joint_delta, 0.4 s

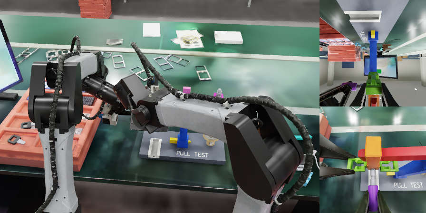R joints 48 92 69 -33 32 38, 332 37 175, 71 0 -70, 0 -100 0, 13. L joints 3 119 97 -75 59 -82, 386 80 162, -1 -86 -52, 100 -1 -1, 24. Camera -262 -45 730, 76 8 -64, 10 -99 0

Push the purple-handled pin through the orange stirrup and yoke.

R493508508506497494487 L500500500500500500476
